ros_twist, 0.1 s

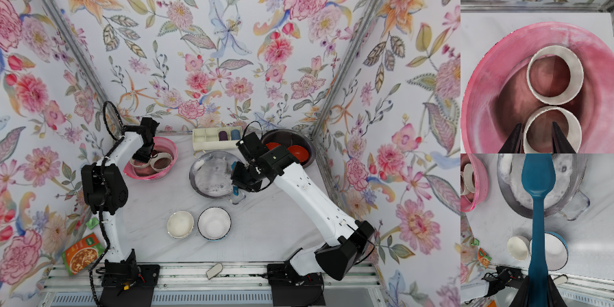R 241 -89 265, 24 41 -88, -22 -86 -46, 19. L 465 349 137, 26 43 -87, 96 -17 20, 30. Camera -125 -64 872, 64 0 -77, -1 -100 0

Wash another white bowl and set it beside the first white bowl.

right_twist: {linear: {x: 0.000, y: 0.000, z: 0.000}, angular: {x: 0.00, y: 0.00, z: 0.00}}
right_gripper: {position: 0.000}
left_twist: {linear: {x: 0.000, y: 0.013, z: -0.045}, angular: {x: 0.01, y: 0.01, z: 0.16}}
left_gripper: {position: 0.030}
